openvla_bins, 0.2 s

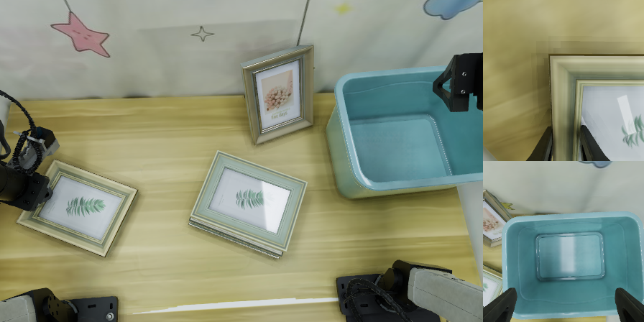R 323 -106 472, -6 -17 98, 100 -4 5, 94. L -403 62 683, 0 23 97, 94 33 -7, 26. Camera 708, 4 -32 -95

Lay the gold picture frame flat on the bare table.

128 128 128 128 128 128 255 129 130 131 128 129 128 0
